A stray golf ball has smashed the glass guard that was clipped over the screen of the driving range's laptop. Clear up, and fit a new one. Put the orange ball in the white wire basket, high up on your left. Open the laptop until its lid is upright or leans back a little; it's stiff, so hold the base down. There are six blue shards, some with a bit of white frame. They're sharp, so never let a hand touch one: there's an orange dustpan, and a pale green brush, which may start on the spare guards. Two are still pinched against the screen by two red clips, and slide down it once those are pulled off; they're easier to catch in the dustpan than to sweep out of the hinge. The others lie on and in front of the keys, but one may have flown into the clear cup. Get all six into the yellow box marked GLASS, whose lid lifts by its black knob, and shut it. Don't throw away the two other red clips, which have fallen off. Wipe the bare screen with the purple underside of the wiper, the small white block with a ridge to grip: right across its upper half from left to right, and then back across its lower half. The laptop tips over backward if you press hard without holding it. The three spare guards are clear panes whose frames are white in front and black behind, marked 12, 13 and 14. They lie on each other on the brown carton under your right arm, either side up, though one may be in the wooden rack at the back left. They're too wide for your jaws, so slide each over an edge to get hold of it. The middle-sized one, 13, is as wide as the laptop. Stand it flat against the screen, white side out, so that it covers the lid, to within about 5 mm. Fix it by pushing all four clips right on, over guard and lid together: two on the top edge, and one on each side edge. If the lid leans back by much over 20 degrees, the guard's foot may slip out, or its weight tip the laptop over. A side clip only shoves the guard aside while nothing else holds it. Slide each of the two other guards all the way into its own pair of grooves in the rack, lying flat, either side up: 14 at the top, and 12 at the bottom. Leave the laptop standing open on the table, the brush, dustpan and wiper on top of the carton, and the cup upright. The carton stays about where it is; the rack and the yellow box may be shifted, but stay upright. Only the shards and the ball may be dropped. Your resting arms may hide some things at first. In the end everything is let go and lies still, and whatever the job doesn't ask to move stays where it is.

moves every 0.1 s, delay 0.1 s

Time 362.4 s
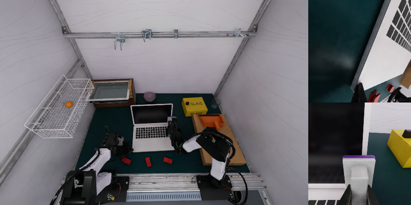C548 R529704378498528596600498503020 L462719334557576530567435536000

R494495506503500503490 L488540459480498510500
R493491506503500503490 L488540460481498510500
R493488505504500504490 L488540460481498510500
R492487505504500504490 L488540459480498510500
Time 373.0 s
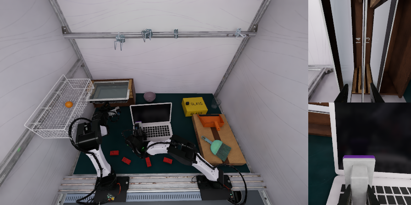C548 R473703367493528596599488510020 L409680415498499600498600501032

R568478481489485472490 L498510513497499498500
R575492481487484466490 L498510514496499498500
R580504478484482462490 L497509515496498498494
R582508475482481461490 L496507517496498499494
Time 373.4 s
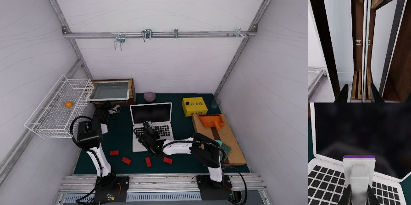C548 R496696361490541591590464526020 L409680419498499600499600501030

R584507472480480462490 L497507518497498499493
R586507470478480463490 L498509518497499499500
R587507468477481464490 L498509511497499499500
R588510466475482464490 L497508505497499499500
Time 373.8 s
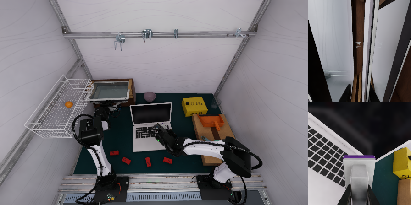C548 R523692354492558581570445546020 L409680425498499600499600501024

R586509465474483466490 L497508500496498499500
R586508465473485469490 L497508500496498499500
R586508465471488472490 L497507500497498500500
R585509464470490474490 L498506500497499500500
